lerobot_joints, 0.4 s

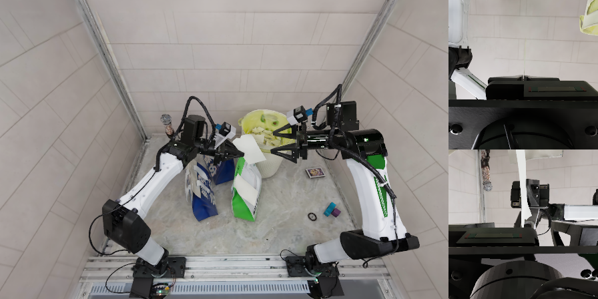R joints 8 84 116 -71 -62 -35, 267 -113 476, 23 92 -32, -97 24 2, 77. L joints -26 91 90 -24 67 20, 284 -10 397, -11 -98 -17, 99 -10 -5, 0. Camera -131 56 899, 65 -1 -76, -1 -100 1
{"right_j1.pos": 7.9, "right_j2.pos": 84.0, "right_j3.pos": 115.5, "right_j4.pos": -71.2, "right_j5.pos": -61.8, "right_j6.pos": -35.3, "right_grip.pos": 85, "left_j1.pos": -25.6, "left_j2.pos": 90.5, "left_j3.pos": 89.5, "left_j4.pos": -23.8, "left_j5.pos": 67.4, "left_j6.pos": 20.3, "left_grip.pos": 0}

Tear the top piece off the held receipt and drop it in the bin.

{"right_j1.pos": 7.9, "right_j2.pos": 84.0, "right_j3.pos": 115.5, "right_j4.pos": -71.2, "right_j5.pos": -61.8, "right_j6.pos": -35.3, "right_grip.pos": 84, "left_j1.pos": -26.7, "left_j2.pos": 94.4, "left_j3.pos": 93.3, "left_j4.pos": -28.4, "left_j5.pos": 70.7, "left_j6.pos": 26.5, "left_grip.pos": 0}
